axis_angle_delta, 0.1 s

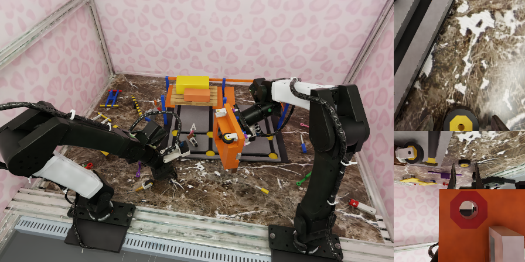R 262 -34 156, -31 82 -49, -93 -37 -3, 31. L 185 126 17, 25 -43 -87, -87 -50 -1, 55. Camera -278 -32 746, 67 10 -74, 15 -99 0

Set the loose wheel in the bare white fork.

right gripper: 0.0
left position: 0.0 0.0 0.0; rotation: -0.64 -0.02 0.76 0.2; gripper: 5.1
